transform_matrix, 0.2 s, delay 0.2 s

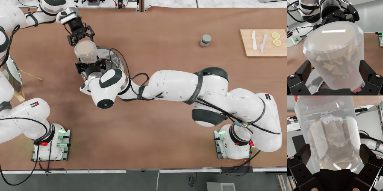R 360 290 274, 87 39 -31, -32 91 25, 88. L 432 312 269, -87 -41 -28, -35 90 -25, 88. Camera -223 -5 1148, 39 0 -92, 0 -100 0
right matrix: -0.384 -0.318 0.867 0.360 0.116 0.915 0.387 0.290 -0.916 0.249 -0.314 0.274; gripper: 0.088
left matrix: -0.351 -0.351 -0.868 0.432 0.118 0.903 -0.412 0.312 0.929 -0.247 -0.275 0.269; gripper: 0.088

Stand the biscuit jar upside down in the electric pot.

right matrix: -0.455 -0.340 0.823 0.391 0.087 0.903 0.421 0.293 -0.886 0.263 -0.381 0.232
left matrix: -0.427 -0.309 -0.850 0.407 0.099 0.918 -0.384 0.306 0.899 -0.248 -0.362 0.225
